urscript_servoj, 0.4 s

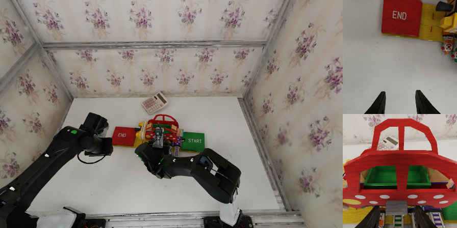R joints 56 109 59 8 54 37, 358 -19 102, 92 -10 -38, -11 -99 -1, 50. L joints -21 76 67 -61 -3 -22, 270 210 168, 35 -9 -93, -1 -100 9, 42. Camera -126 -59 878, 65 -2 -76, -2 -100 1
servoj([0.9722, 1.9096, 1.0231, 0.1456, 0.9428, 0.6452]) # right
rq_move(121) # right
servoj([-0.3633, 1.3208, 1.1760, -1.0698, -0.0445, -0.3753]) # left
rq_move(142) # left

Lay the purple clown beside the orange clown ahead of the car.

servoj([1.0427, 1.8113, 1.0065, -0.0315, 0.9881, 0.7453]) # right
rq_move(120) # right
rq_move(140) # left
